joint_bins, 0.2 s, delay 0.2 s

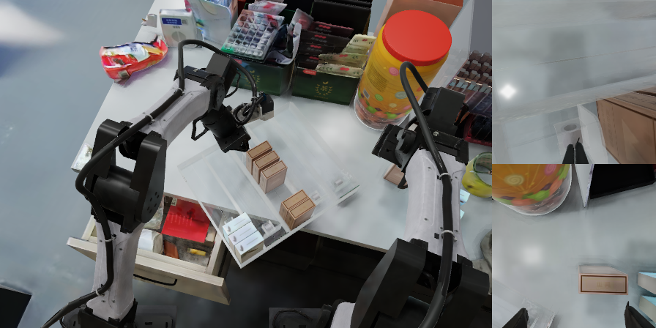R joints -23 88 65 -39 2 6, 343 -353 142, 43 -21 -88, -48 -88 -2, 72. L joints -21 131 103 -57 27 40, 402 -29 44, -8 -45 -89, -87 -40 28, 0. Camera -21 -42 860, 42 1 -91, 2 -100 0

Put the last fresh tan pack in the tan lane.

125 131 125 132 127 125 204 128 128 128 128 129 128 0
